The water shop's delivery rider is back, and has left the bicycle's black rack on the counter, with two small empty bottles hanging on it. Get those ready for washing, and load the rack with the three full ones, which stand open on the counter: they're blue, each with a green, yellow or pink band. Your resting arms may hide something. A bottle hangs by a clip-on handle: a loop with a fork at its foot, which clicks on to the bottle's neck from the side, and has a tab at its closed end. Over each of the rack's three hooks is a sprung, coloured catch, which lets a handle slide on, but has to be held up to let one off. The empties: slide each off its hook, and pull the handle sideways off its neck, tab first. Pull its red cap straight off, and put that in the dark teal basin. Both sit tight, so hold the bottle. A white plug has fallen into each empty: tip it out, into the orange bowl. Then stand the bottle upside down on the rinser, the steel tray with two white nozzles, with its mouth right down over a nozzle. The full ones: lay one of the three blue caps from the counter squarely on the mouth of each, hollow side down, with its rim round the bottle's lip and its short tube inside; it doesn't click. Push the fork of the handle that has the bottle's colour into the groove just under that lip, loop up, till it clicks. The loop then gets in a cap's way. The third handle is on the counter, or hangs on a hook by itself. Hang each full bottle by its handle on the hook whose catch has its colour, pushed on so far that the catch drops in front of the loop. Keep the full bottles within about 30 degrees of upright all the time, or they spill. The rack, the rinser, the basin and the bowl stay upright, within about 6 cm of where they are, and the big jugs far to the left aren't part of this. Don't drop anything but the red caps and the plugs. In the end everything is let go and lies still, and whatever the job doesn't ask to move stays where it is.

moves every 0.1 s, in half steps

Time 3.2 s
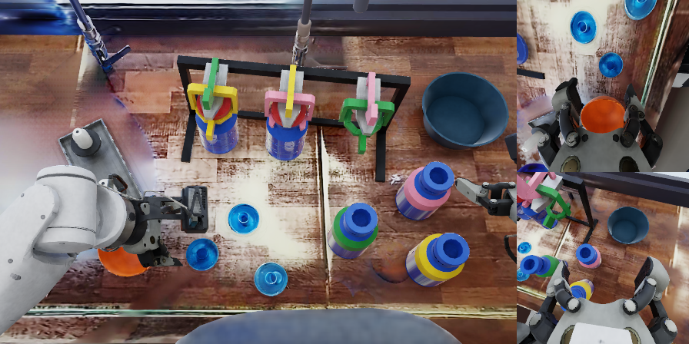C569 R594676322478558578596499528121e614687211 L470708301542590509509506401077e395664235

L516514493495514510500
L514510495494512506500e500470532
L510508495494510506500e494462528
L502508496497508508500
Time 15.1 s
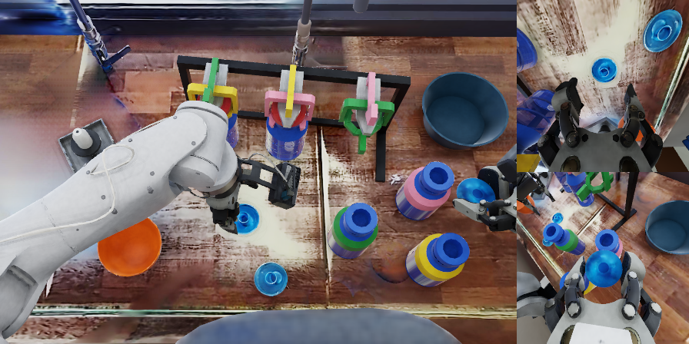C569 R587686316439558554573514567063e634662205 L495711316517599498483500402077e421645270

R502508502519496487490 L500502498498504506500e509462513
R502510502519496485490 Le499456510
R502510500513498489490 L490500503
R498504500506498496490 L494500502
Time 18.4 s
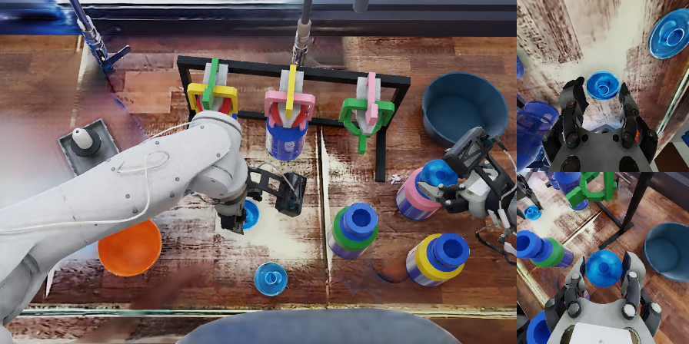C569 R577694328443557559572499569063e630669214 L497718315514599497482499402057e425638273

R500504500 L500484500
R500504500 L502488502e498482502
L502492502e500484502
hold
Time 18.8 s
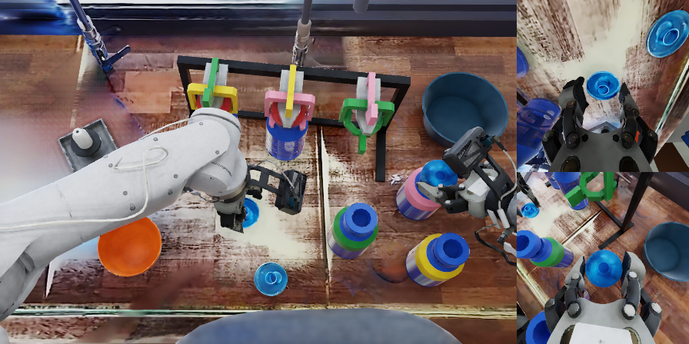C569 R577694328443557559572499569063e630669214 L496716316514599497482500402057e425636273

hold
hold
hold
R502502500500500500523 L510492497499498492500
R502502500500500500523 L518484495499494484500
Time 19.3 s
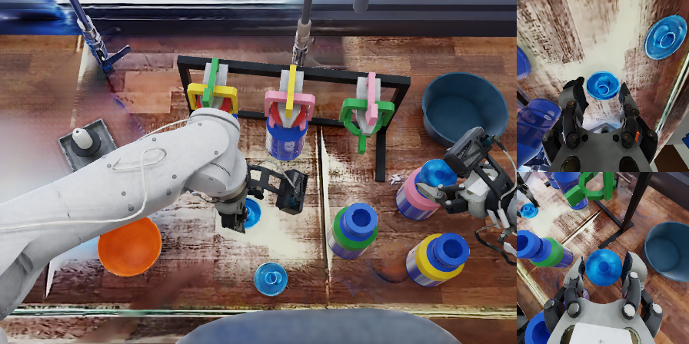C569 R577694328443557559572499569067e630669214 L497716315516599497482500402057e424636273

R504492494500500500517 L530472492500488474500
R507482489 L539464487498484466500
R515460479500500504500 L539462487498486466500
R520444469496502506500 L535464490498486470500
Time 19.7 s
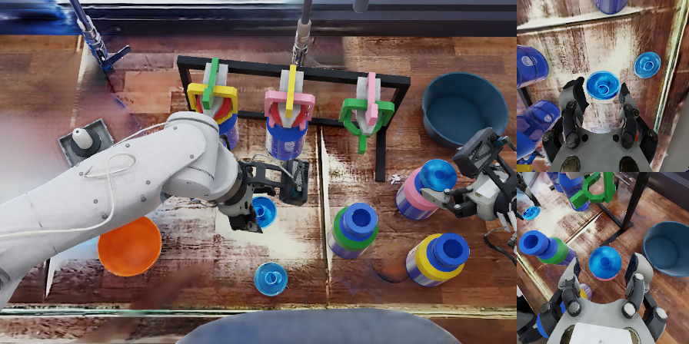C569 R578691326442556559572501569084e631667212 L505709313537593498492501400057e417637270

R520450471 L526474492499490478500
R508460469491504511500 L529470490498488474500
R496466464481506521500 L537464489498484466500
R488470465478508526500 L541460485497484462500
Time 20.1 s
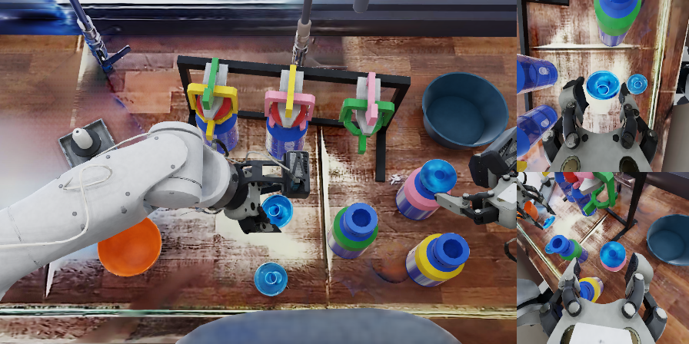C569 R580682319439556556574514566084e634662208 L512702312555583502502501400057e412640266

R482474467478508528500 L539462487498484464500
R478478469478508528500 L537462487498484464500
R476480474478508528500 L537462487498484464500e478542471
R472482476478508530500 L535466488498484464500e482546469
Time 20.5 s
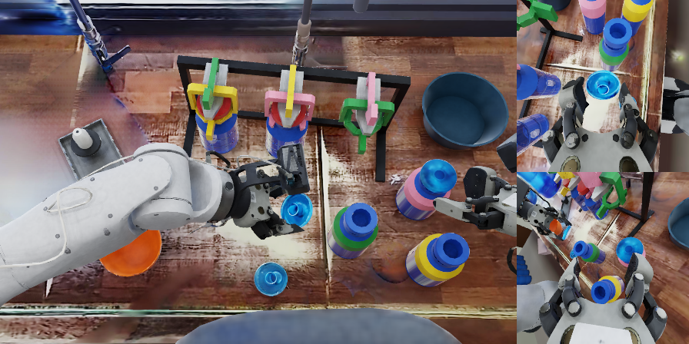C569 R576678313431551551572542555084e634663206 L521693309576564510515497401057e406646260

R470484476476508530500 L537466485495484462500
R468486478476508530500 L533470488496484464500
R467486480478510530500e485526493 L531470488498484464500
R467488480478510530500e483530491 L529472488498484464500
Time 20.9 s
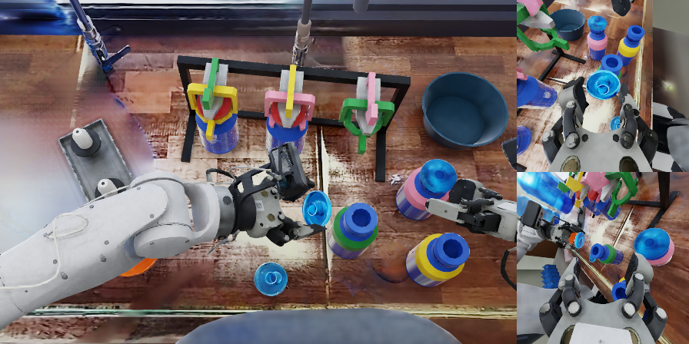C569 R570675309424545548564565540084e632667204 L528686308589542519525490404057e404654255

R464488478478508530500 L527474488498484464500
R467488480478508530500 L527476490498484464500
R467486482478508530500 L527478488496486464500e510554469
R467486482476508530500 L529478488496486464500e516558469
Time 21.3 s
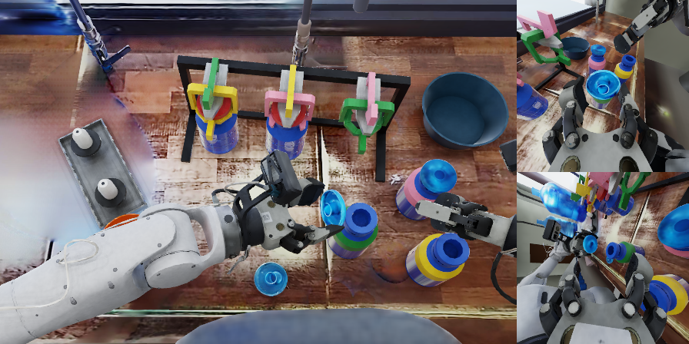C569 R564674305420538546553581526084e629671202 L533681306594521527531482407057e404661251

R467486482476508530500 L529476490495484462500
R467488482478510530500 L529476488496484464500
R467488480478510532500 L529476488496484464500
R467488480478508532500 L529476488498484464500
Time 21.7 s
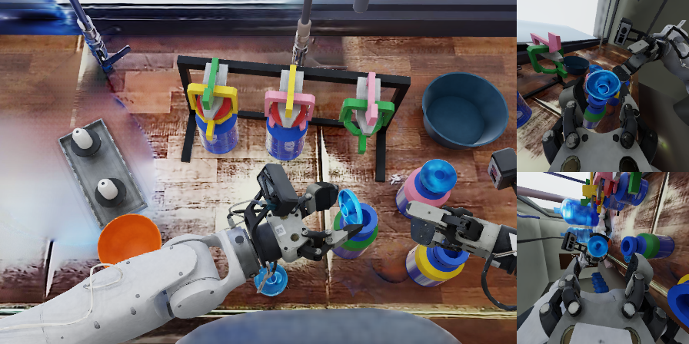C569 R557672301415527546533594505084e624677199 L540674305591494540537470412057e410672245

R467488482478510530500 L527478490498484464500
R459490491482508525500 L521484491496488470500
R450494497485506521500 L518490493497492478500e534538476
R441502514491502513500 L510496497499494490500e521524483
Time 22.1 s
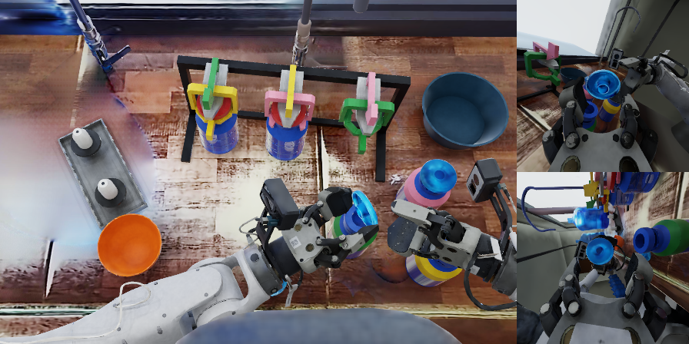C569 R549671301414520548517598491084e618683198 L544671303586479547537462415057e416680241

R434504526e473530542
R451502523e478522538
R467498516
R475500516
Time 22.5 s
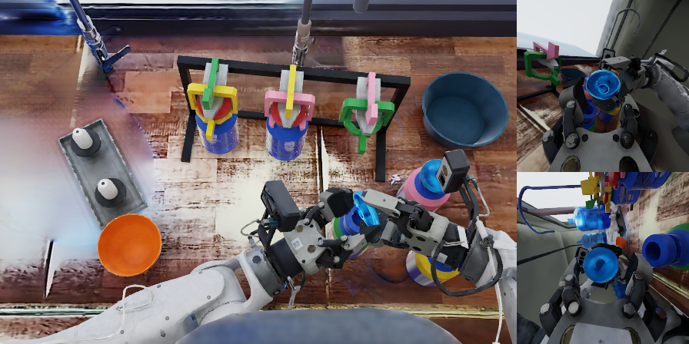C569 R540672305414519547516598491084e615686204 L544671303585478548537462416057e417681241

R485500509502500500471
R494496502502500500471
R500498500500500500480
R500500500500500500490
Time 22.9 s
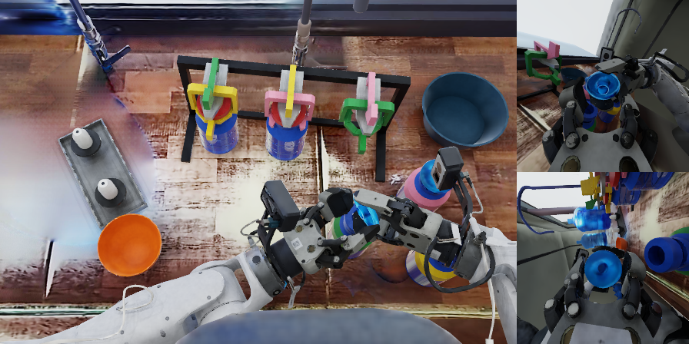C569 R539672305414519547516598491065e614687205 L544671303585478548538461416057e417681240

R500498500500500500491
R500498500500500500491
hold
L500498500500502500528
L500498500500502500528
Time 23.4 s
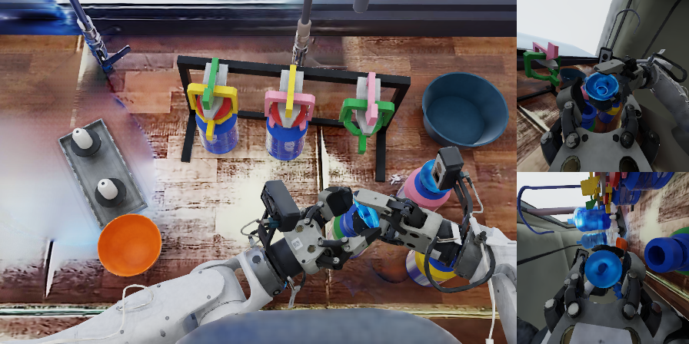C569 R539672306414519547516598491064e614687205 L544670303585477547537462415072e417681241

L498502502498500500520
L498506502498498500505
L498506502
L498508502
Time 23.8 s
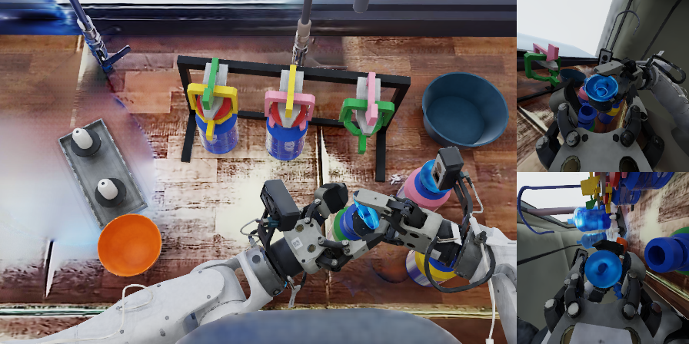C569 R539672306414519547516598491064e615687205 L544670303585477548537461415084e417681240

L500508502
R502500498 L492510497
L484512493
R519500491506498496490 L463524482497500508500
R537498481509496491490 L446534472495500512500
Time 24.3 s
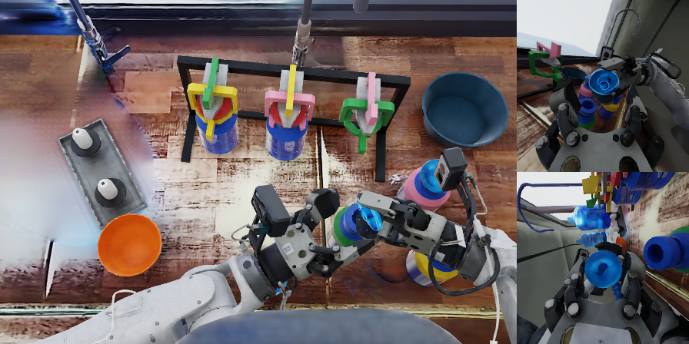C569 R541672304414519547518598494064e616686204 L539671300585479548538462416084e413680238

R537502483507496491490 L450532475495500510500
R529510488515492485490 L461542481489498521500
R526518492523488478490 L465554482484498531500
R528520496524488474490 L461556481482500535500
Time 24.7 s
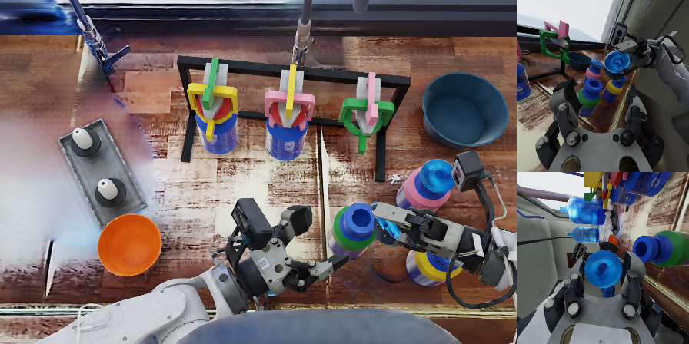C569 R546673302413522544527596506064e620682202 L532678297587494549543462418084e404675234

R526520496526488474490 L463556482482500537500
R522518495526486474490 L463554484484500537500e469476486
R520520495524486474490 L463552484484500535500e475480488
R518518499524486474490 L461550489484498535500
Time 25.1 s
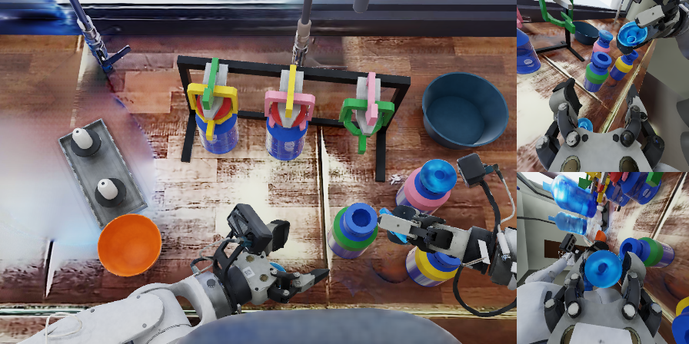C569 R550677301413530540543585529064e624677202 L524691293584525548554466423084e397669232

R516516499526486474490 L463548486484498537500
R512516499526486474490 L467544486484498537500
R508516497526486474490 L471542486482500535500
R508516499526486474490 L473536488484500535492
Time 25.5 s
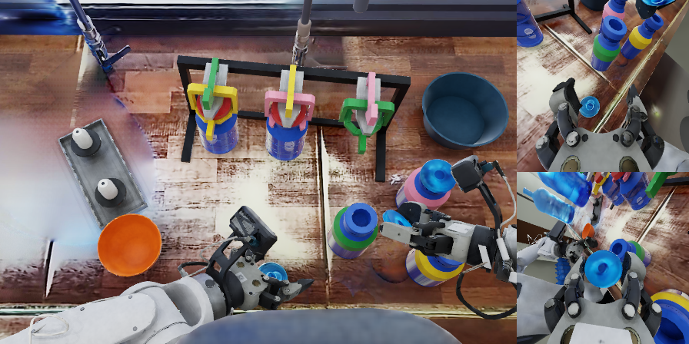C569 R553680301416538538554568549064e627674204 L518699290574551544562472427083e396665236

R506514498526486474490 L473534490484498537492
R504514498526486474490 L479528487484500535494
R504514498526486474490e502498504 L481524489484500535500
R504514498526486476490e500500504 L484520493484500535500e533498546
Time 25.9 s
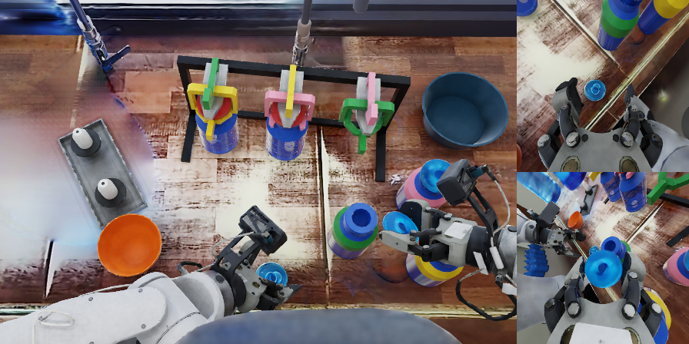C569 R554683301420545538559549564064e628672204 L513705288560571538568480430077e399663242

R502512498526484476490 L485518493486500535500e540496551
R504512500526486476490 L486518495486498535500
R504510500524486476490 L486518495486500533500
R502506498515492485490 L490512499491500521500
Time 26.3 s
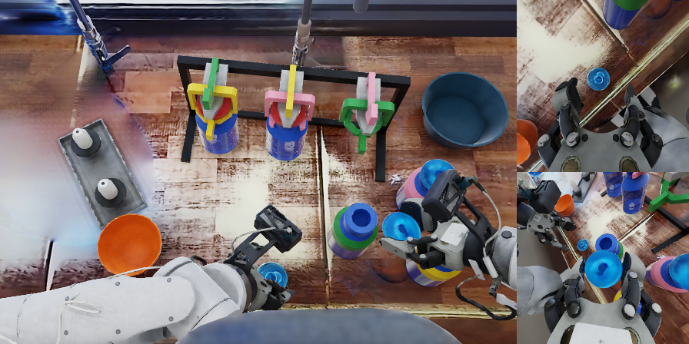C569 R555685301424551539558526577064e629671204 L510708286540587529572490431077e407661253

R502506498511494489490 L492510501493498518500
R502508498513492487490 L488514497491498521500
R502508500513492487490 L492510497491500519500
R502506498511494489490 L490510499491498517500
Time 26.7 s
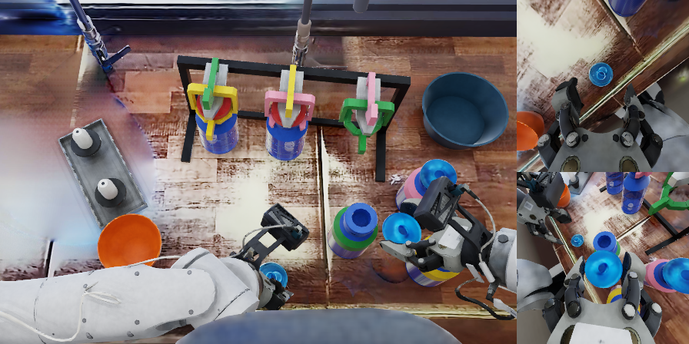C569 R555686301427554541555513582064e629671204 L508710285528593524573496432077e412657260

R502508498517492485490 L490512497491498517500
R504510498521488481490 L490512497491500519500e524460534
R500506498513492489490 L492510499495500512500e514464527
L494504504
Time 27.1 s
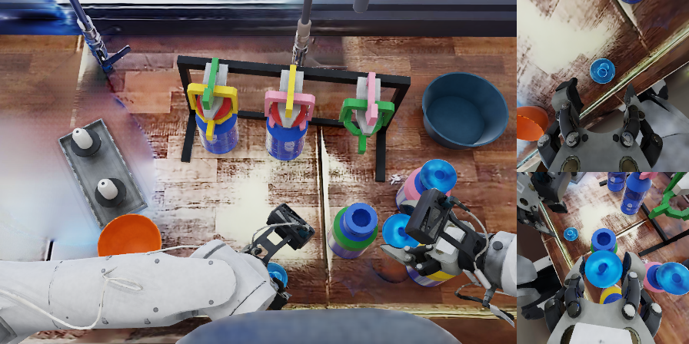C569 R556688301430557542551499586064e629671204 L507711285520596521573500432077e416653264

L494504500
L496504498
L496504498
L496504498
L496504498
L496504498
L498504500
L498502500
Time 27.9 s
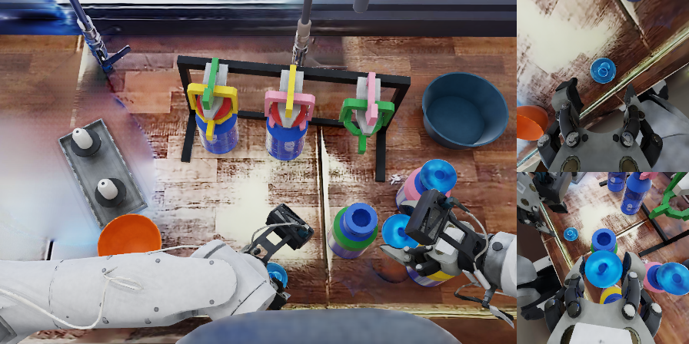C569 R556688301429557543551499586064e629671204 L507712285519596520573500432077e416653265

hold
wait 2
R490502507 L504530506
R481502511 L511558511
R485502509 L506548506
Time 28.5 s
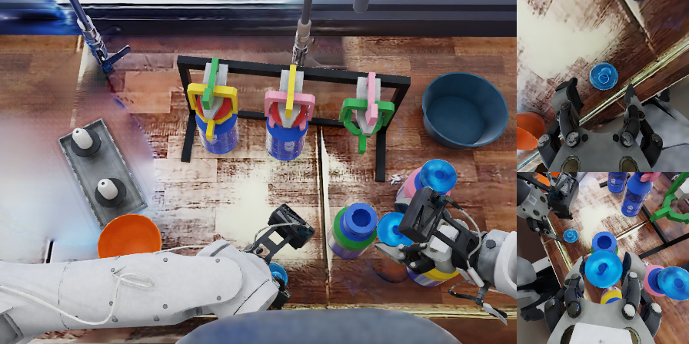C569 R553688302429557542551499586064e628672206 L508718286519596520574500432077e417655264

R475502518 L506538504
R460506527498500498490 L509538509e510506503
R450506529 L506536504e508502503
R450504529 L502522504
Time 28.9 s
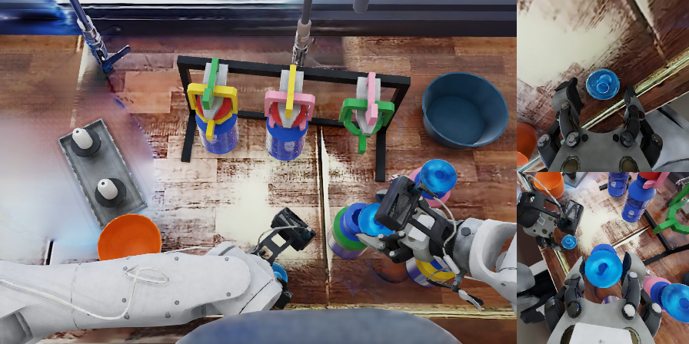C569 R546689306430558542551499586064e626675213 L509724287519596520574500432077e419656264

R465510520 L502508504500500500476
R481514511 L500504500500500500476
R494518506 L502502498500500500484
R498518502 L500500498500500500495
